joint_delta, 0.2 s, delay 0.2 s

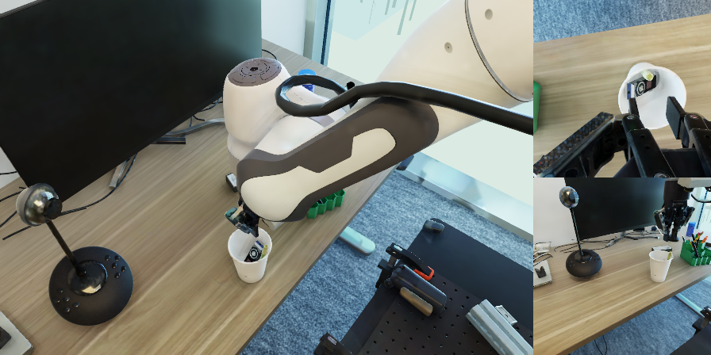R joints 18 15 -7 -125 1 140 17, 547 107 188, 0 -1 -100, 10 100 -1, 32. Camera 232 436 842, 44 -49 -75, -74 -67 0

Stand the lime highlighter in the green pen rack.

R490530518475500552387500
